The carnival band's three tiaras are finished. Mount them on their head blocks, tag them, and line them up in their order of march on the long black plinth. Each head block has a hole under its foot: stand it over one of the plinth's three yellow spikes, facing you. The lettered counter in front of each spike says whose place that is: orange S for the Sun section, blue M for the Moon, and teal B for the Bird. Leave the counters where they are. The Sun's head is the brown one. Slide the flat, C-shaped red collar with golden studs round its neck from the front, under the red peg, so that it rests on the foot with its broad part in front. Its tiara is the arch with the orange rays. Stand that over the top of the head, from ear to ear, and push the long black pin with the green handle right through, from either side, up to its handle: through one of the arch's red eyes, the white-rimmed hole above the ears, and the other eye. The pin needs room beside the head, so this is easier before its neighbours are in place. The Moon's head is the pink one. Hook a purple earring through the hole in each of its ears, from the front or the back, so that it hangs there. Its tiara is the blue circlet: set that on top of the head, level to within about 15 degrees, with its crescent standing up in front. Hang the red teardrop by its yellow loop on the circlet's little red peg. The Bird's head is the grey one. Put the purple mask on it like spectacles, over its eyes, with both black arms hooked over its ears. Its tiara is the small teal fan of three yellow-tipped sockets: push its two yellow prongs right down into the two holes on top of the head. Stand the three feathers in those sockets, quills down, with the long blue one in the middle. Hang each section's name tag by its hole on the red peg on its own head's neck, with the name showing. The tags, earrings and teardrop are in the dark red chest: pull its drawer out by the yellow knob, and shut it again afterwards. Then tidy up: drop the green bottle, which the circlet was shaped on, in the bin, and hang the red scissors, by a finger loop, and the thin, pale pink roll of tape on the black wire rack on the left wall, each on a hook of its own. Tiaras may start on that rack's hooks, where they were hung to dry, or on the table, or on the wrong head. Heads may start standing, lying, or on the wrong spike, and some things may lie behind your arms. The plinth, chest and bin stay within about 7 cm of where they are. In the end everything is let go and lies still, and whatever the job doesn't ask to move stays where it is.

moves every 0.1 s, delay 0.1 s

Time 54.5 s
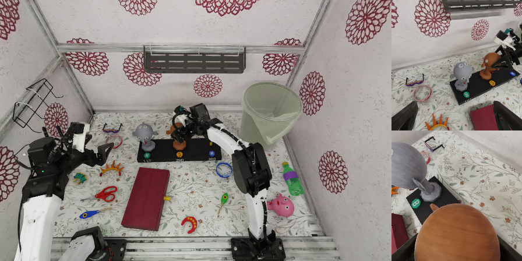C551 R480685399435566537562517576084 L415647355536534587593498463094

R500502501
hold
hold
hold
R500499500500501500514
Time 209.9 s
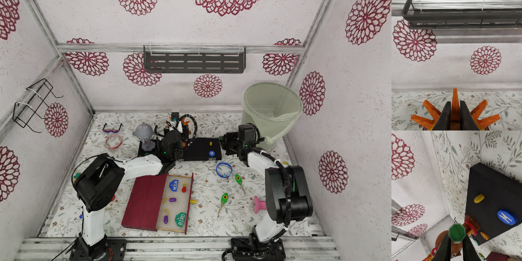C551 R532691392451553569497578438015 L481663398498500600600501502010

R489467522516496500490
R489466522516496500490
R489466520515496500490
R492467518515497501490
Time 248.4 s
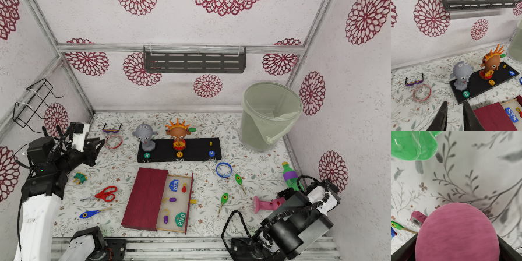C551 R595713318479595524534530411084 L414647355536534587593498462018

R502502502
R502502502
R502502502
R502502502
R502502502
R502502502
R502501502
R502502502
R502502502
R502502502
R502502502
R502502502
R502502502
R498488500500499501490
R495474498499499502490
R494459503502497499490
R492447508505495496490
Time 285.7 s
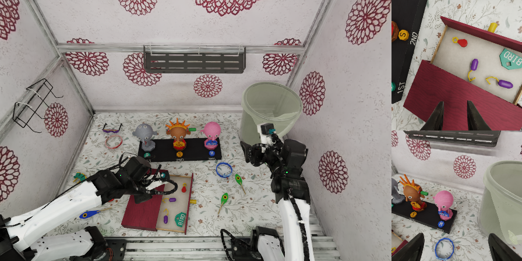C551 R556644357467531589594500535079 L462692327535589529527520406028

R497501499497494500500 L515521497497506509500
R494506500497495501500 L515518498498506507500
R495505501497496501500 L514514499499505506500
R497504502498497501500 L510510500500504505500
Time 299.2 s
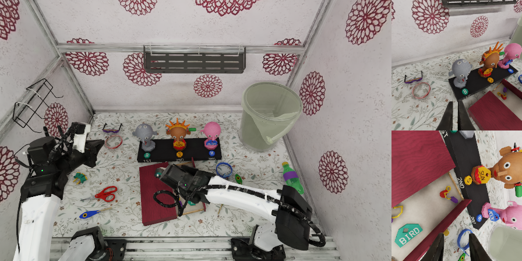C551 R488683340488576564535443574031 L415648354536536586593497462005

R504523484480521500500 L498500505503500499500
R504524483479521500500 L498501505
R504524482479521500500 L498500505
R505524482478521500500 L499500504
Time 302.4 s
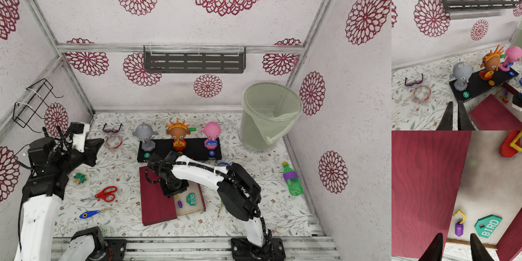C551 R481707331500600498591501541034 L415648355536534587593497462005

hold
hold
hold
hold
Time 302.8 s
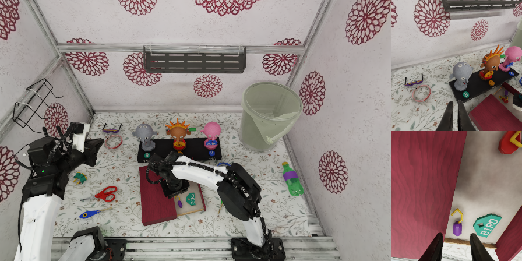C551 R481707330500600498591501541034 L415648355536534587593497462005

hold
R497509501501500501500
R496517502502499502500
R494521502503499502500
R493519503503499502500
R500500500500500500500
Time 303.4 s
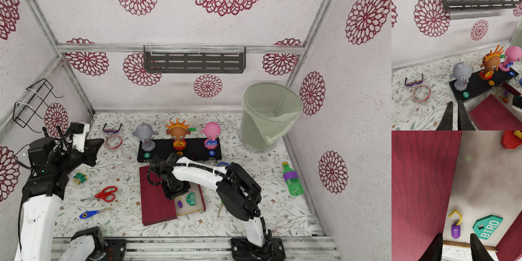C551 R482709330501600497591500541034 L415648355536534587593497462005

R500500500500500500500
hold
R498501501
R501487500500500499476 L510511501495503504500
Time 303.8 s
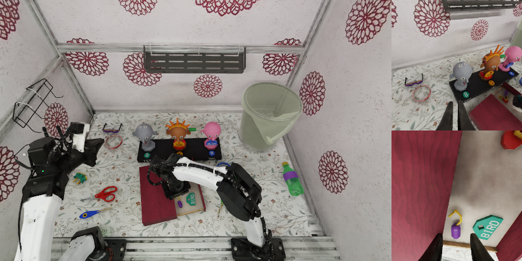C551 R482709330500600498591500541034 L415648355536534587593497462005

R504472499499500498476 L520523503490505508500
R504473499499500498487 L518521502491505508500
R502469501 L520519503492504509500
R504469500501500500500 L520518504493504509500
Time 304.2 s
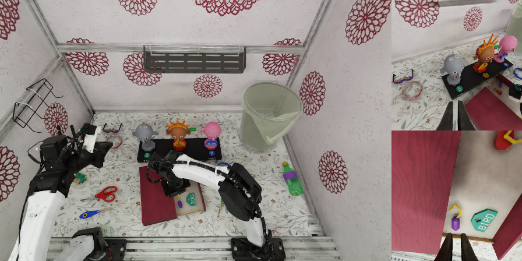C551 R483704330502600497592499540011 L421656356540545580590496457005

R503464500 L529518504493506509500
R506459503505499503500 L530520505493506509505
R510454506509499504500 L529520506493505509505
R513450509512499506500 L530518506493505509500
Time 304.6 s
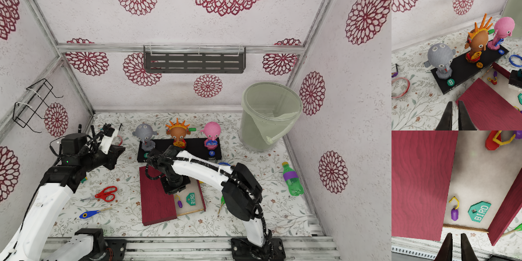C551 R484696330502600498592499540011 L433664356545556570585498447009

R510458509511499505500 L519510506496502507500
R513460511513499506500 L519508506496502506512
R518461513515498507500 L523507506497503506512
R524458516518498508500 L531511507495505506506
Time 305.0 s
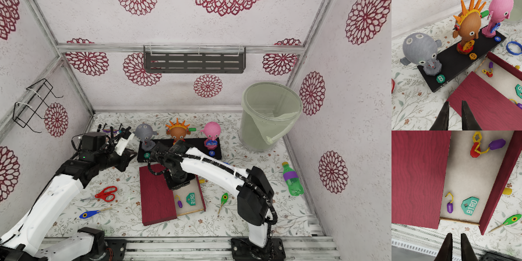C551 R488686332497600506592500540011 L441671356545565561581499441020

R520464514516498507500 L524508506496504505500
R519468516517498507500 L522508507496503505509
R520474517517498507500 L525508507496504505509
R525473519519499508500 L533512507494506506505
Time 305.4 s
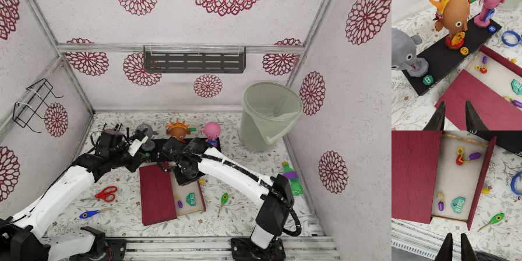C551 R496678334492598518591500540011 L450678357546572552576498436029

R517473518517499508500 L526509505495504505500
R516472519518498508500 L524511505495504505500
R518474520519497508500 L526512505495504505500
R526476521520498509500 L533516506494506506500
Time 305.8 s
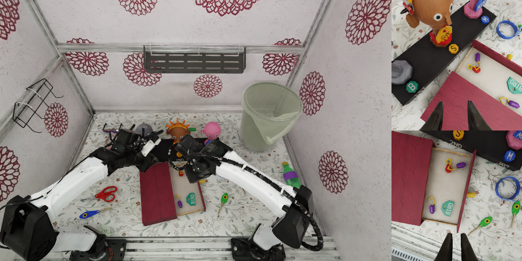C551 R505673337487595529591501540011 L460684358546578543572496430029

R518476519518498508500 L525512504495505505500
R516473520519497509500 L523513504495505505500
R516473522520497509500 L525514504495505505500
R524474522521497509500 L532520506493507506500
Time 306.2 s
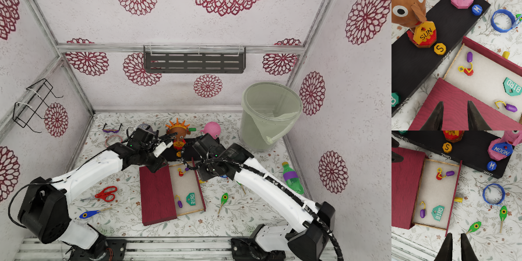C551 R514669341482590540591501540011 L468690359544583533567494426029

R515474518518497509500 L525516503494505505500
R513471518519495510500 L522518503495505505500
R514471520520495510500 L522519503495505505500
R521471521522495511500 L528523506494506505500
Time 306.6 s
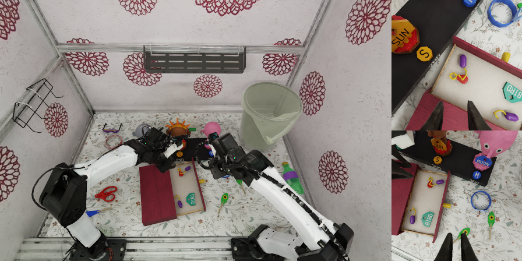C551 R524666344477583551592501540011 L477698360542587524562492422029

R524465522525495512500 L526524504494506505500
R523461523527493512500 L520521503495505504500
R518461522526493511500 L515514502497504503500
R517459522527492510500 L510505501499503502500
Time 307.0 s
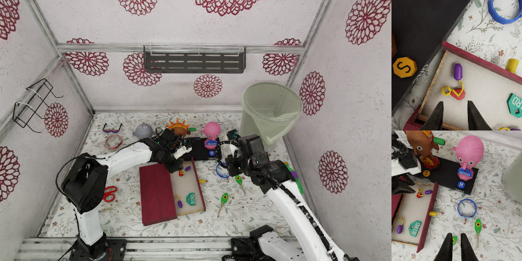C551 R537661349473571564593503537011 L483706362539590517560490420029

R517458521528492510500 L507500500
R517458520527492509500 L504498499
R513458517526492507500 L503497500
R508459515525492506500 L503498499
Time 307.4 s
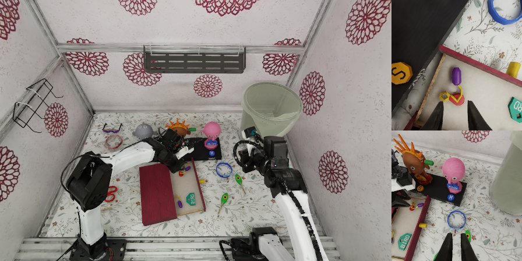C551 R547656353468558575593505536011 L485707362539591517559489420029

R506462513523493505500 L503498499
R505464510521493504500 L502499499
R503466509520494503500
R499469507517494501500 L499502499
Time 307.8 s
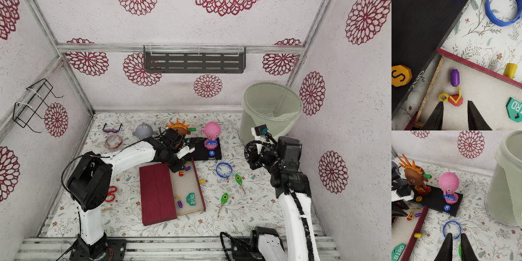C551 R552652356464548580593506538011 L485706362539591516558490419029

R499473506515495500500
R500474505514497500500
R504476506514498500500
R504478505513499500500
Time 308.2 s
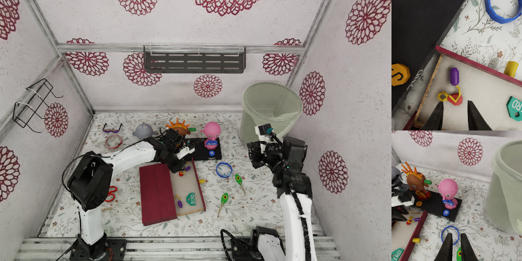C551 R554651356463543582592506539011 L485707361538591516558490419029

R505477505513499500500
R502477504512498500500
R499477504512498499500
R497478503511497499500
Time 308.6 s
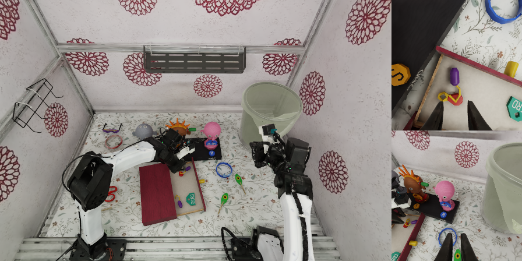C551 R556650357464541584593506537011 L485707361538591516558490419029

R496479503510498499500
R496479502510498499500
R497480502510498499500
R497482502509498499500
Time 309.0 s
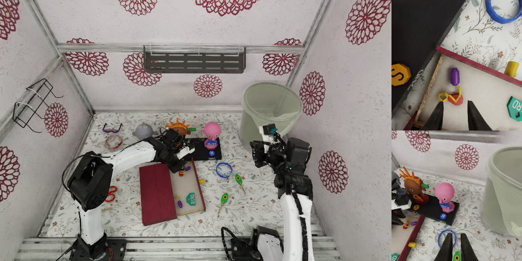C551 R555648357463538585592504538011 L485707361538591516558490419029

R498487502506499499500
R499493502503499500500
R500497501
hold
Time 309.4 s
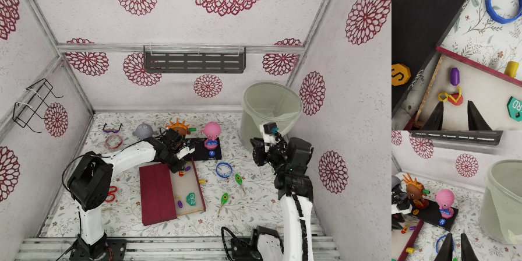C551 R555645357462533586592501540011 L485707361538591516558490419029

hold
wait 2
L505507504500498499500
L509514508501497498500
L512518509501496497500
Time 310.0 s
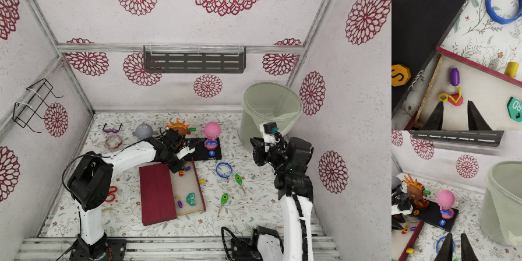C551 R555645357462533586592501540011 L486708362539591516558490419029

L510519508501497498500
L507516505500497499500
L505514503
L503513502
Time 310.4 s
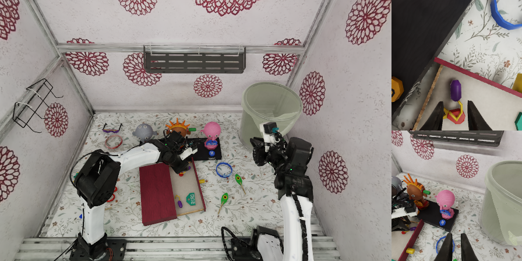C551 R555645357462533586592501540011 L489712364539590518559490420029

L502512501
L502511501
L501512500
L501513499
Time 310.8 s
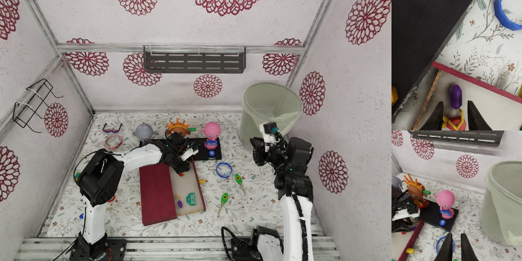C551 R555645357462533586592501540011 L490715365540590518559490420029

L500512498
L498511498
L497509497
L496509496497499501500
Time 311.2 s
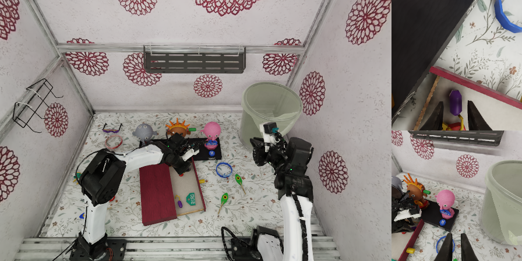C551 R555645357462533586592502540011 L491715365540590519559490420029

L496509496497499502478
L496509496497499502478
L496508496498499501489
L496507496498499501494
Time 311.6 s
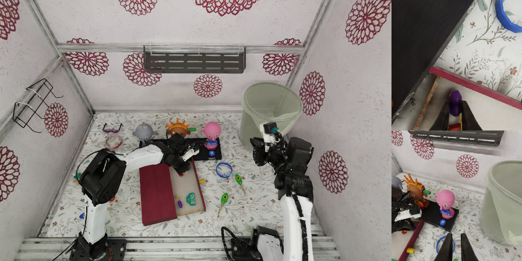C551 R555645357462533586592502540011 L491716365540590519560490420014

L496507497498500501494
L496507496498500502494
L496507496498500502490
L496507496
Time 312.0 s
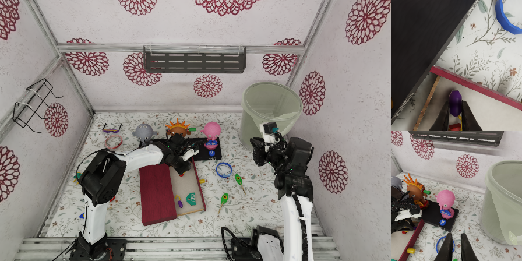C551 R555645357462533586592502540011 L491716365541589519560490421014

L496507496
L496507496
L496506496498500502490
L496507496498500502490
L496506496498500502490
L495507496498500502490
L495506496498500502490
L496506496498500502490
L496506496498500502490
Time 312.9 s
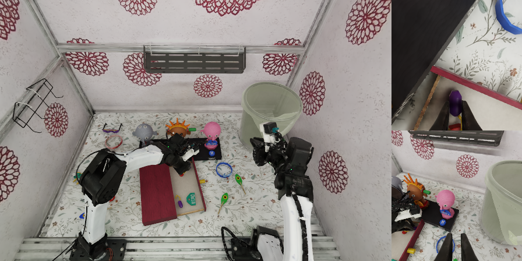C551 R555645357462533586592502540011 L491716365541589519560490421014

L496506496498500502490
L495506496498500502490
L494493494497501503490
L492481492497501504490
L493466494502504504490
L495452496507507502490
L498453500509507500490
L504441504517510497490
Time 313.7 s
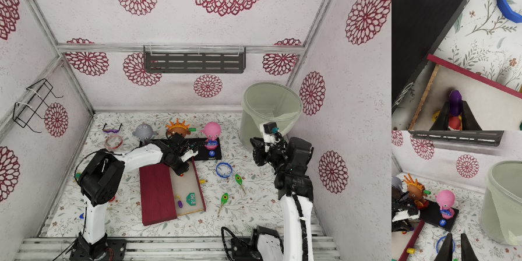C551 R555645357462533586592502540011 L488713362536592516558491419014

L508435507523513495490
L508433506527516494490
L506435504529517494490
L506440504530517494490
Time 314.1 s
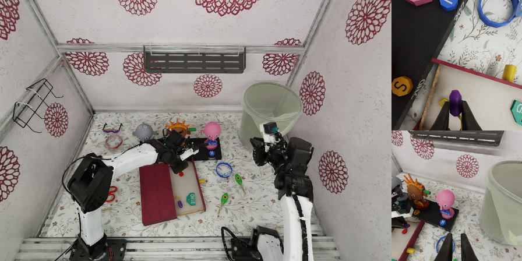C551 R555645357462533586592502540011 L488702362540588525547504412014

L507443504530517494490
R500502499499500500500 L508445505531517493490
R500504499498500499500 L508444505531517493490
R490509497493496497500 L509444505532518492490
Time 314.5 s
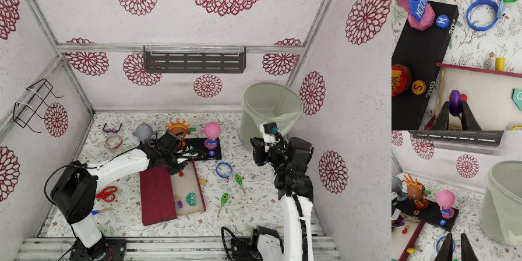C551 R555645357462534586592502540011 L487696360545582535533522408014

R481513494488493495500 L510442505532518492490
R469514493484489493500 L510443504532518491490
R463517491480487492500 L510444503532518491490
R460518489479487491505 L509445502532518491490
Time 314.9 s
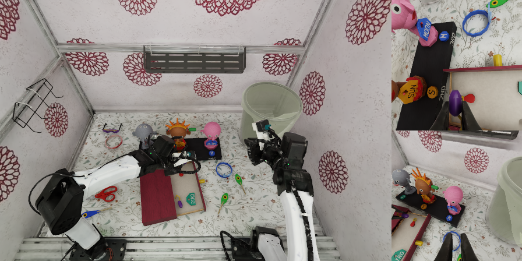C551 R546646357454545577587503550011 L486690359553573544518540410014

R460519488479488491505 L509445502532518491490
R473518488484493493500 L510448503527514491490
R475516488485493493506 L511448502526514490490
R471514488484492493505 L511448501527515490490
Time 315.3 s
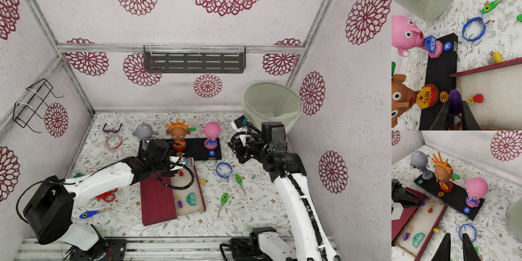C551 R533649355449560562580506560018 L487686357560564548507556418014

R474511491486492494500 L509451500524513490490
R471512490485491494510 L508449500525514490490
R470513487483491493510 L508448500526514490490
R473511489485492494506 L507450500524512490490
